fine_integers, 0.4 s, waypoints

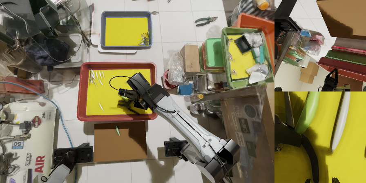R 289 -69 289, 8 15 -99, 96 -29 3, 26. L -129 9 367, 60 -42 -68, 31 90 -29, 91. Camera 218 -35 912, 17 -4 -98, -5 -100 3
28860,-6919,28869,-24518,-18260,-2358,2580,-12851,892,36747,2509,23650,-5066,9096

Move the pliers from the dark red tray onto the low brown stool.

28079,-7259,26131,-24519,-18300,-1645,2600,-12855,891,36744,2530,23542,-5058,9196
